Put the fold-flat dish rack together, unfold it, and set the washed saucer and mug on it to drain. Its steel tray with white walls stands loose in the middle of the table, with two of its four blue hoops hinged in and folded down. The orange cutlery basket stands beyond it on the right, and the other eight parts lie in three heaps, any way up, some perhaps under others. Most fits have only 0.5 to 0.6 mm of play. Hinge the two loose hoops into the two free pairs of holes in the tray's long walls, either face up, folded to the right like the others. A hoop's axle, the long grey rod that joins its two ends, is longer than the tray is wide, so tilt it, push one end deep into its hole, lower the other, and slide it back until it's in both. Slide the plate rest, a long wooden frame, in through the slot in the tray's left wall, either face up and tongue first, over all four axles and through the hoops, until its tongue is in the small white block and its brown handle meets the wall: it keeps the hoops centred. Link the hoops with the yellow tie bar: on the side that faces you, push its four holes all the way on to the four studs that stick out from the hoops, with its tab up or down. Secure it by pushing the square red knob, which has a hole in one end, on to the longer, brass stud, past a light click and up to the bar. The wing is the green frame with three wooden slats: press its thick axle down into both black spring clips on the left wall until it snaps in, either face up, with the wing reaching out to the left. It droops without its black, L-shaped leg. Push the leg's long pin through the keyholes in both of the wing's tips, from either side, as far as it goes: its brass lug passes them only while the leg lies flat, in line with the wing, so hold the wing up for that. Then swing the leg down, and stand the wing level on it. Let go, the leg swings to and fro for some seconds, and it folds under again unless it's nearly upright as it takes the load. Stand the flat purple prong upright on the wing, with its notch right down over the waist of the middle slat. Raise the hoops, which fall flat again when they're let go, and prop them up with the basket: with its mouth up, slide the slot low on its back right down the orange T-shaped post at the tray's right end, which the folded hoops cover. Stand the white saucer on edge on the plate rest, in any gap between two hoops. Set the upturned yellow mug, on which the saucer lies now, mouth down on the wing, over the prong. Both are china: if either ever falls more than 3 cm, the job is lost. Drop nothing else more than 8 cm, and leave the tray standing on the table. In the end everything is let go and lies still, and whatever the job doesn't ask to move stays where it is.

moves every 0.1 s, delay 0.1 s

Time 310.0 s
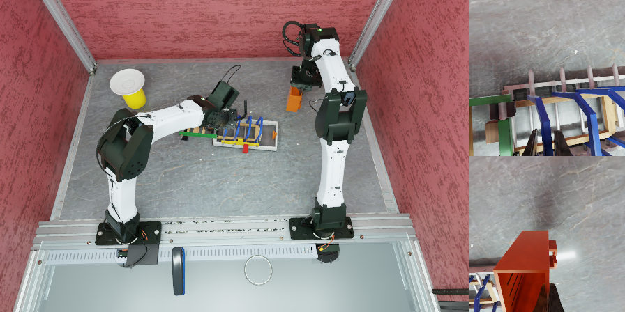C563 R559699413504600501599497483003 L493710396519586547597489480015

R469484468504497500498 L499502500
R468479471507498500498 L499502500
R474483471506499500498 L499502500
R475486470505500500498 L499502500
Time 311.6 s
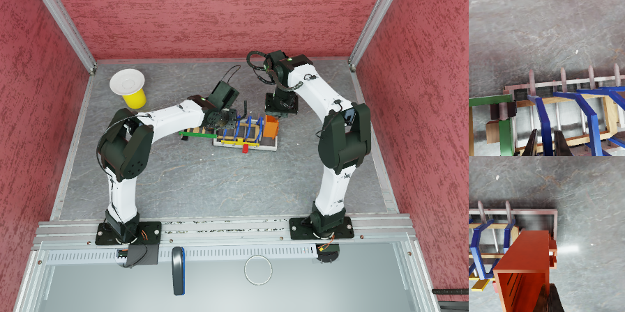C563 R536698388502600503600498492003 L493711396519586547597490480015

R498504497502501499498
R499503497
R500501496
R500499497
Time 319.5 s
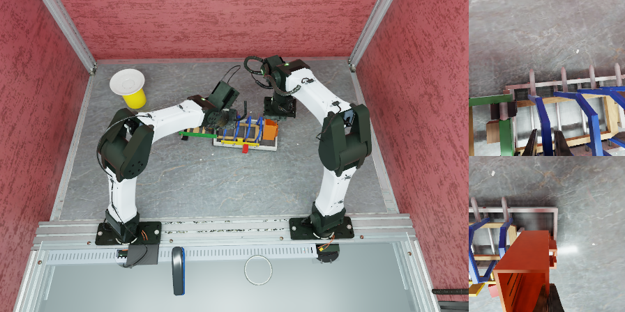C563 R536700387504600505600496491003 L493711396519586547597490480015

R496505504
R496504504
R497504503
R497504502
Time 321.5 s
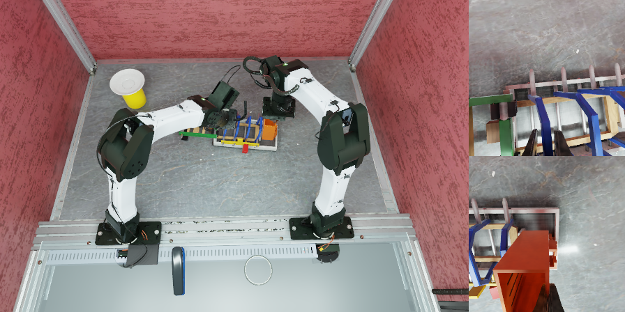C563 R535700387504600504600496491003 L493711396519586547597490480015

R502493501
R502494501
R502494501
R501496500
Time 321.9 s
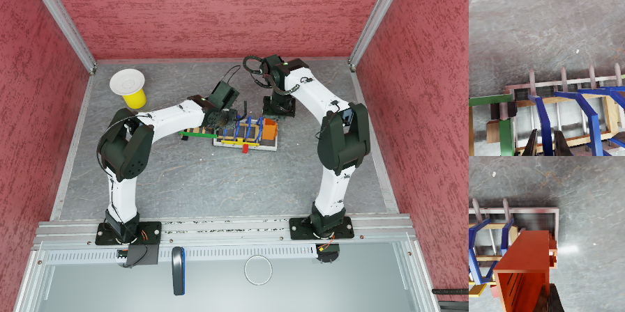C563 R536700387504600504600496491003 L493711396519586547597490480015

R501497500
R500498500
R499498500
hold
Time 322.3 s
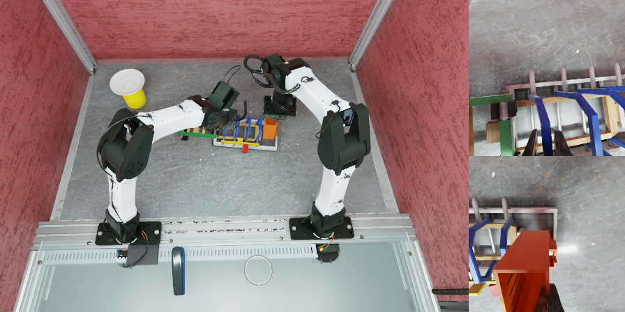C563 R536699387504600504600496491003 L493711396519586547597490480015

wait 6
R499499501502500500498
R499500502
R499501502
R500503502
R500504502
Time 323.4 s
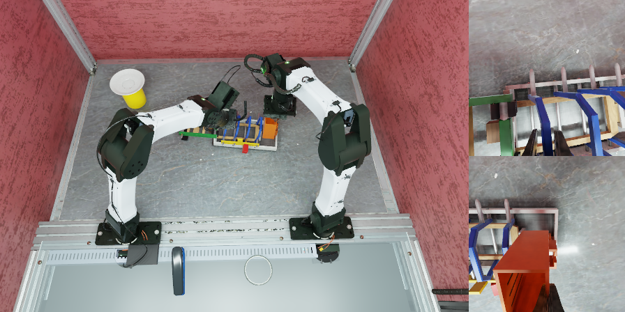C563 R536699388504600505600497491003 L493711396519586547597490480015

R501505502
R501506501
R501506501
R499507500
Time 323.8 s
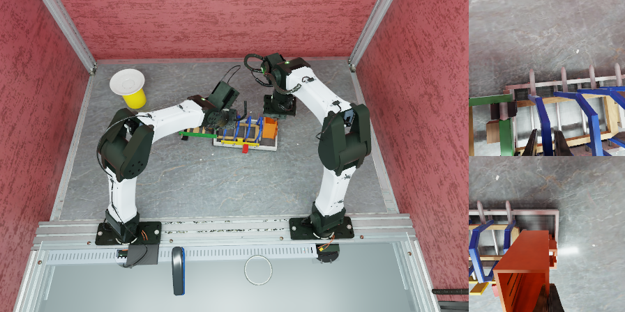C563 R536698388503600506600497491003 L493711396519586547597490480015

R499508499
R499508499
R499509499
R499509498
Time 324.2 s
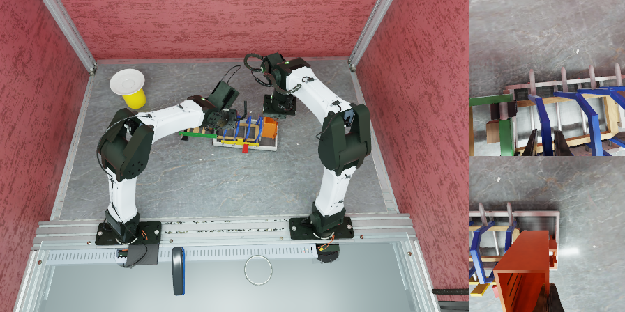C563 R535698388503600506600498491003 L493711396519586547597490480015

R499510498
R499510498
R500509498
R500508498
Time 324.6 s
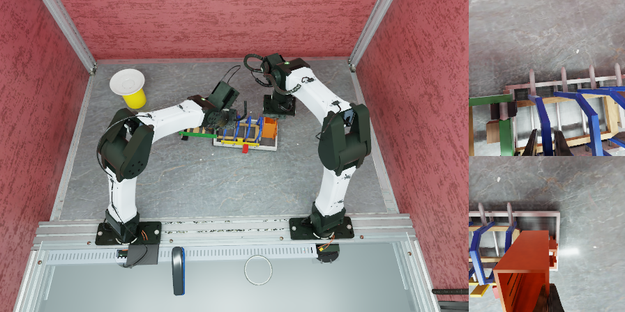C563 R535699388503600507600498491003 L493711396519586547597490480015

R500508498
R500507498
R500504500
R501503500
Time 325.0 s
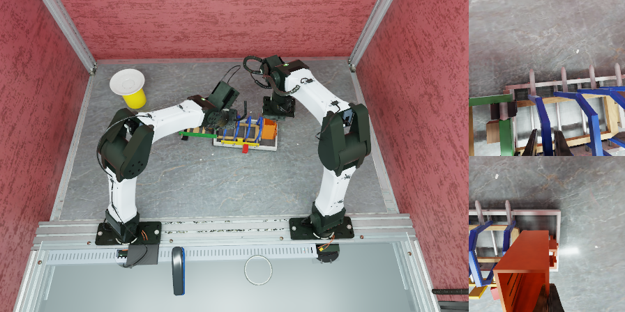C563 R535701388503600506600497491003 L493711396519586547597490480015

R501502501
R501502500
hold
hold
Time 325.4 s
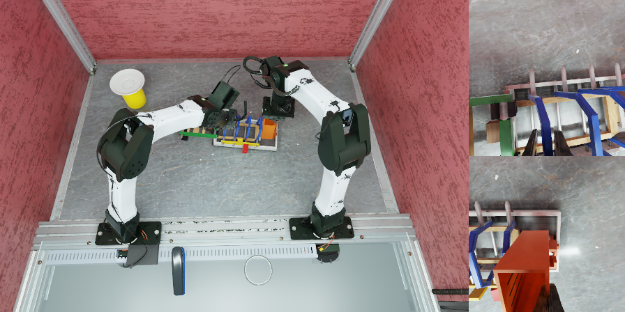C563 R535701388503600506600497491003 L493711396519586547597490480015

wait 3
R500502500
R500502501
R500503501
R500503501
R500504501
R501505501
R501505500
R501505501
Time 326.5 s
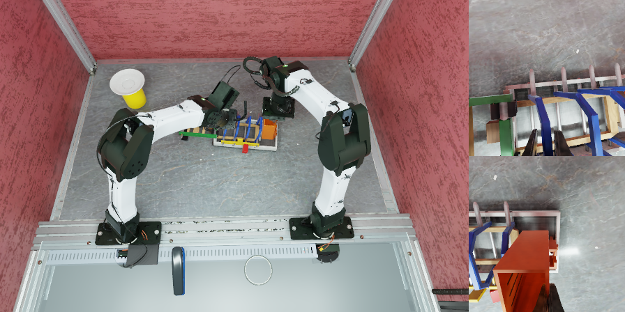C563 R535701388504600506600497491003 L493711396519586547597490480015

R500504501
R500504502
R501504501
R501505501
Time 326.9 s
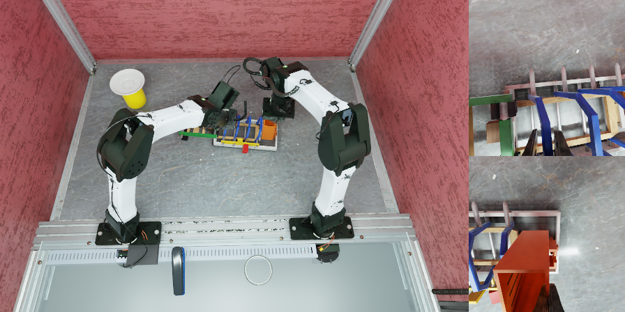C563 R535702388504600506600497491003 L493711396519586547597490480015

R501505501
R501504501
R501504501
R501504501
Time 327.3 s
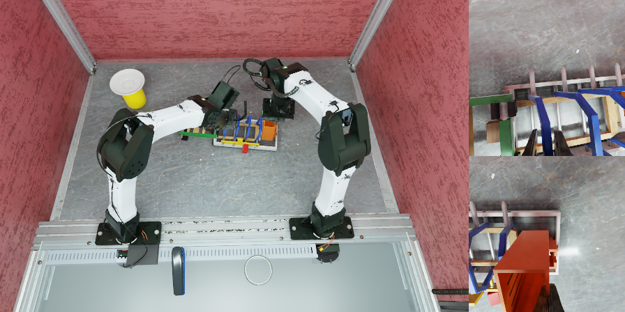C563 R535703388504600506600497491003 L493711396519586547597490480015

R501503501
R501502501
R501502501
R501502501
R501502501
R501502501
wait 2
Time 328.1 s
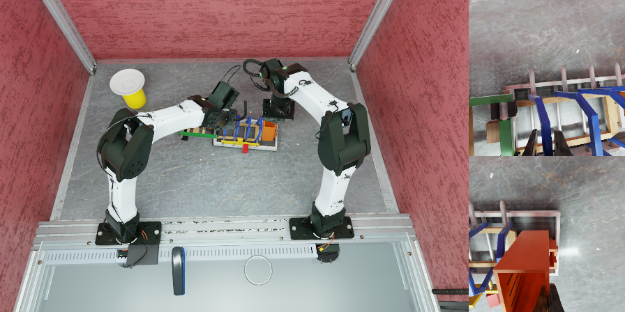C563 R535703388504600506600497491003 L493711396519586547597490480015

hold
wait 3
R499502501
R499504503501500501498
R500506503
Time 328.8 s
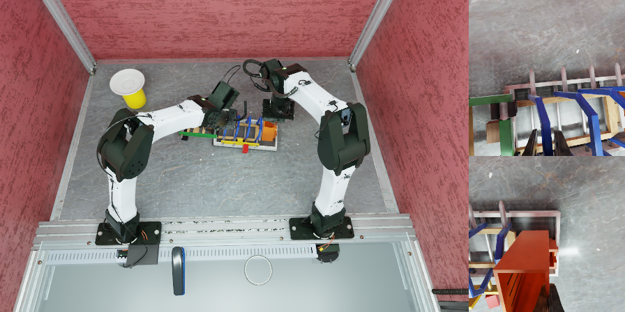C563 R535704388504600506599496491003 L493711396519586547597490480015

R500507502
R499506502
R499506502
R499507502
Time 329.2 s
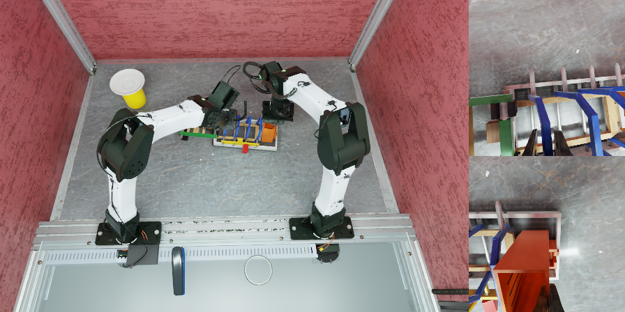C563 R535706388504600506600496491003 L493711396519586547597490480015

R499507502
R499507500
R500507500499500501498
R500504500
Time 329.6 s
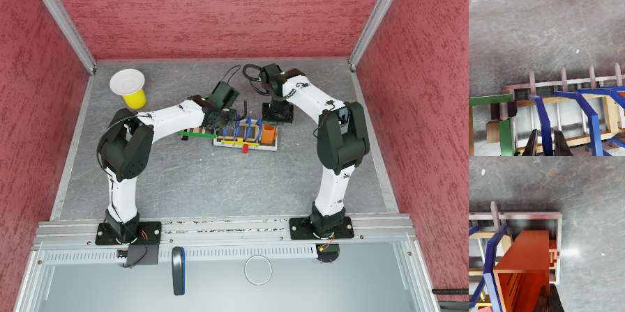C563 R535708388504600506600496491003 L493711396519586547597490480015

R499502500
R500502500
R500502500
R500502500
R500502499
R500502499
hold
